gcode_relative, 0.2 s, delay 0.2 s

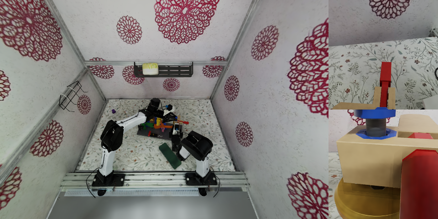R 348 -154 114, 100 -6 -7, -6 -100 1, 28. L 353 -147 217, -13 -95 -27, -99 15 -3, 15. Camera -118 -61 887, 64 -1 -77, -1 -100 0

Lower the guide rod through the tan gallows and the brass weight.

T1 G91 G1 X0.0 Y2.7 Z0.8 A0.6 B-0.1 C0.6 S24.9
T2 G91 G1 X-1.7 Y-1.0 Z-3.8 A0.5 B0.5 C-0.1 S12.2
